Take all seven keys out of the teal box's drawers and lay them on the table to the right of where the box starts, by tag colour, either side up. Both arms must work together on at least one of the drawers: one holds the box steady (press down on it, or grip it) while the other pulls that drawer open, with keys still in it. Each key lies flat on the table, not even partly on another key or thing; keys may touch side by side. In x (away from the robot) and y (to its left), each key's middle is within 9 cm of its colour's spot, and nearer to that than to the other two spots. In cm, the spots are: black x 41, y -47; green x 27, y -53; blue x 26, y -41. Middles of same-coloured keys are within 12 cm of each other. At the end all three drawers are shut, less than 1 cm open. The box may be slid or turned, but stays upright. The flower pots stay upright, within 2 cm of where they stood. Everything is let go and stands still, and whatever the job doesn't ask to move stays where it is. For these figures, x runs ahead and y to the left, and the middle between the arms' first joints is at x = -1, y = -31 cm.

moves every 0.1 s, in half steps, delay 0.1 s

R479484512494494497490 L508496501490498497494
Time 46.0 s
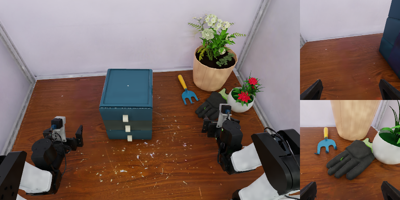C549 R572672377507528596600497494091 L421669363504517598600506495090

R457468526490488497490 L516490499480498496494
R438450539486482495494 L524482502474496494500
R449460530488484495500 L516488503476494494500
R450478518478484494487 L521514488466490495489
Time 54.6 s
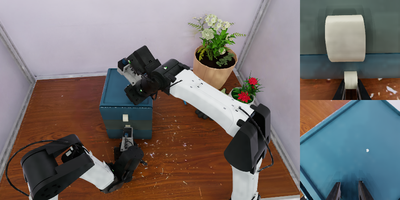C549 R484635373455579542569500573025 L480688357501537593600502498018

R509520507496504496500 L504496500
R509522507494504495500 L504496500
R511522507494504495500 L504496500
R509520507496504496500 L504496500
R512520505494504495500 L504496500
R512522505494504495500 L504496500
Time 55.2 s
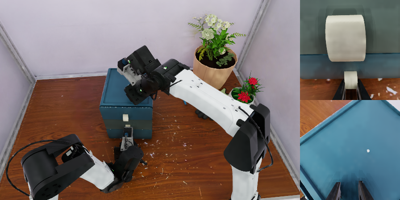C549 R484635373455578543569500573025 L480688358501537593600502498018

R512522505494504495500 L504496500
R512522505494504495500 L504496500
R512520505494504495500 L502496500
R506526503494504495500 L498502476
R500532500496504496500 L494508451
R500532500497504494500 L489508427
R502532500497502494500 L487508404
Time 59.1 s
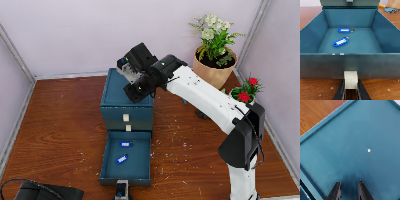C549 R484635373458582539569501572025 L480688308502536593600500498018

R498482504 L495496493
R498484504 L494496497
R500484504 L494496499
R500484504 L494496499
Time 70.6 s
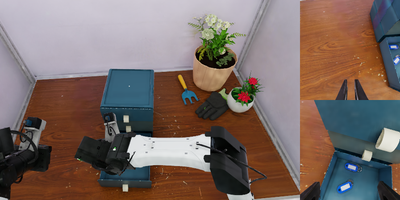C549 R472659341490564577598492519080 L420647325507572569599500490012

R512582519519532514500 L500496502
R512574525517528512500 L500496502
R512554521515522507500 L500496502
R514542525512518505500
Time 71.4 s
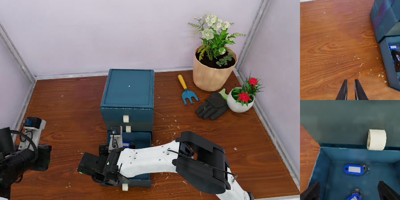C549 R473676345499556583600501500080 L419647326507571570599501490012

R514544519503506492500
R513550513499504490500
R511556509495502489500
R509560507493500489500
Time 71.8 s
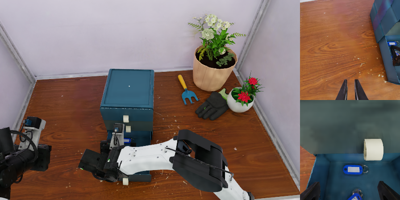C549 R473675349502551586600504495080 L419647326507571570599501490012

R510564503491500487500
R510564499489498485500
R511564493488496483500
R513564491486496483500
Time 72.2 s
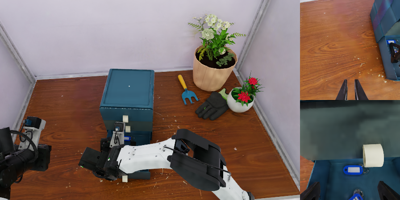C549 R473675351503549587600507493080 L419647326507571570599501490012

R513564489486494481500
R513564489486494481500
R513564489486494481500
R513564489486494481500
R513564489486494481500
R513564489486494481500
R513564489486494481500
R513564489486494481500
R513564489486494481500
R513564489486494481500
R500500500500500500500
R500500500
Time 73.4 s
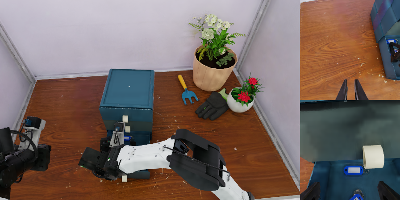C549 R472675352503548588599508492080 L419647326506571570599501490012

hold
hold
R502504498
R502504498
R502504498
R502504496
R502504496
R502504498
hold
hold
R502502498
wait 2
R506484480
R509466465
R512450457489490493495
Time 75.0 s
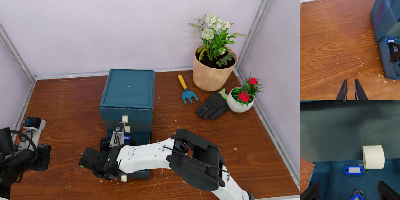C549 R473676351503548588599508492080 L419647326506571570599501490012

R507434446481480488495
R500416452477472488500
R497396466479468492500
R494384479480466498500
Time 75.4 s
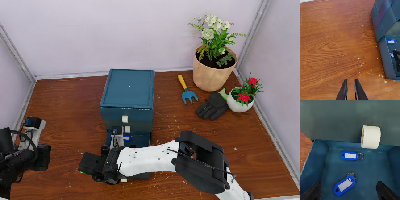C549 R474676343501560580600496502076 L419647326506571570599501490012

R489382485482462500500
R489390491484460501500
R492396495484460501500
R498406500488462503500 L528508499496496500512
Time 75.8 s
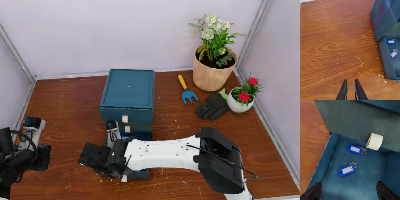C549 R473668339490572569597492523076 L419647326506571570599501490012

R498410500489466505500 L556518497492494501512
R498414500493470507500 L573524497490490501507
R500420498493472507500 L555538491492478501513
R500418498493472509500 L537552487496468502513
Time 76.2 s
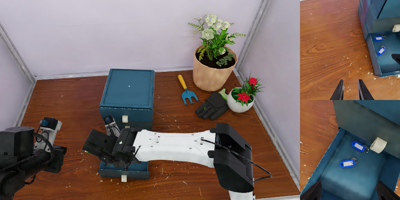C549 R473664337482580557591491541076 L432647325513573567598500481026

R500414500493474511500 L532562485496466502507
R500410502495474514500 L530564481502468502513
R500410502495474514500 L528558478508468501513
R502414502495474512500 L526560478510470501507
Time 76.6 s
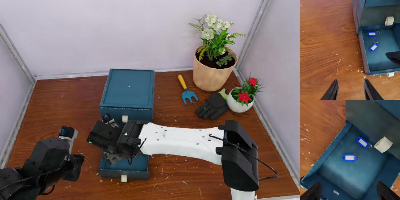C549 R474662336478586545583493555076 L443655320512574566599499484045

R506416505497472512500 L526562478514470501508
R510418505497472512500 L524562478516470501508
R513418507497472512500 L524560478518474502505
R507420509503482512500 L524558478522476500500
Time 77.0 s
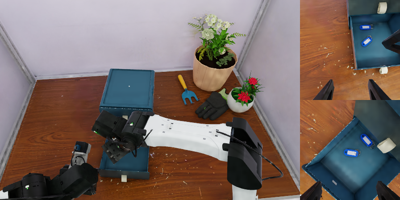C549 R476660335474591533574496567076 L453664314510573568599499486055

R499424508507490515500 L526556480524478500500
R497428508511496517500 L526554480526480498500
R497430510512500517500 L533552487528482499500
R497430514512502517500 L539546493528486497500
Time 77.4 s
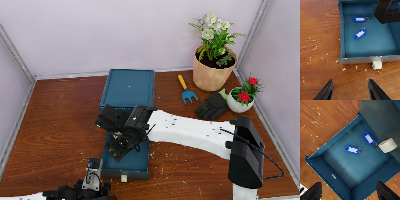C549 R477659334473592528569499572076 L461673308507568573599501490056

R497430516514504517500 L538540499528488497500
R497430516514504517500 L524526504524490496500
R497430516514506519500 L521506514520494496500
R497430516514506519500 L522494522518496498500
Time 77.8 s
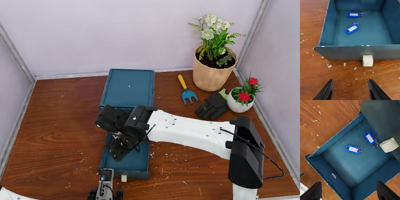C549 R477659334473592527568499573076 L469681306505562578600500494056

R496430518514506519500 L524490524516498503500
R496430518514506519500 L520490522513500507500
R496430518514506519500 L510494521513502511500
R496430518514506517500 L504496520513502513500
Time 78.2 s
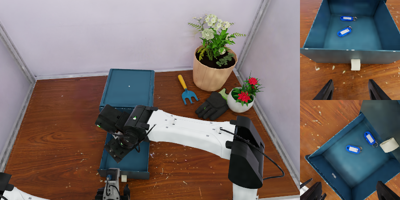C549 R477659334473592527568499573076 L475681307507560580600494495056

R496430518514506517500 L500498520512502517500
R496434518514506517500 L500496520512502517500
R497444516513506515500 L500496518512502517500
R499448516513506513500 L497496516511502517500
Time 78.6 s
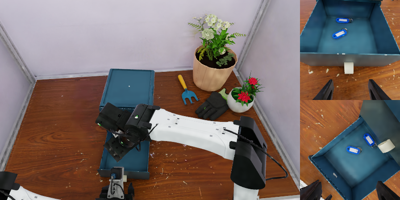C549 R477657334471592528568500573076 L478680309509558581600494494056

R499450516513506513500 L489498515511500517500
R499450516513506513500 L483498512511500517500
R497450516513506513500 L479500512511500517500
R499450516513506513500 L479502510509500517500
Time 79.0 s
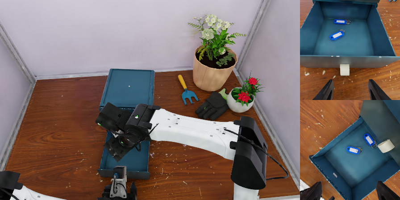C549 R477657334471592528568500573076 L480680309509558581600493494056

R497450516513506513500 L479502510509500517500
R497450516513506513500 L479502510509500517500
R497450516513506513500 L479502510509500517500
R497450516513506513500 L477502510509500517500
R497450516513506513500 L477502510509500517500
R497454516511506513500 L477502510509500517500
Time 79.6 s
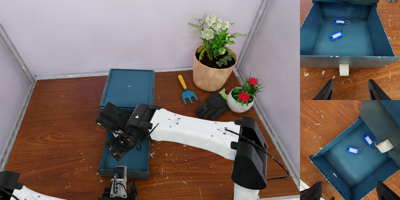C549 R477655334470591529568499573076 L480680309509558581600493494056

R495466512507504509500 L477502510509500517500
R495484508504504504500 L477502510509500517500
R497498506 L477502510509500517500
R500504504 L479504506507500515500
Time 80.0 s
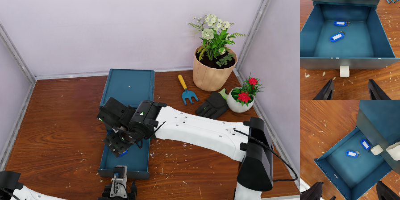C549 R476650335466588533569500572076 L480679310508556582600495493056

R500504504 L482506504503500512500
R500504504 L484506503501500510500
R500504504 L486506501501500508500
R500504502 L486506501501500508500
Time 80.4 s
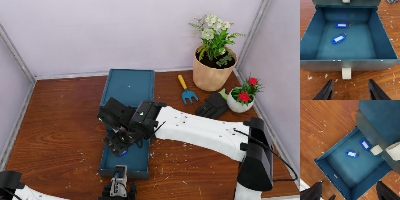C549 R476650335466588533569500572076 L479679311507555583600498493056

R500504504 L486506501501500506500
R500504502 L486506499501500506500
R500504502 L486506499501498506500
R500504502 L486508499499498506500
R500504502 L488508499499500506500
R500504502 L490506499
R500504502 L490506499
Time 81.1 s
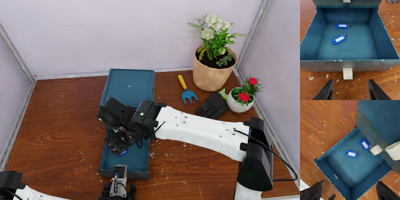C549 R476650335466588533570500572076 L479679311506555583600499493056

R498504502 L490506499
R498504502 L490506499
R500504502 L490506499
R500506502 L490506499
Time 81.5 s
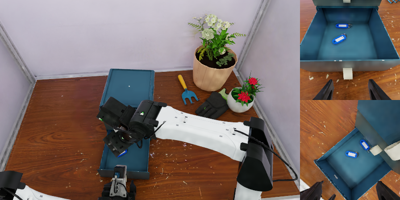C549 R476650336466588533570500572076 L479679311506555583600499493056

R500508500 L490506499
R500508500 L492504499
R500508500 L496502500
R500508500
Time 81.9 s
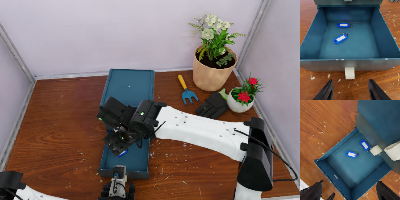C549 R476649336466588533570500572076 L478680311506555583600500493056

R500508500
R500508500
R500508500 L499520508508500501500
R500508500 L498540518514500499500
R500508500 L501542528518500500500
R500506500 L513530537519500494500
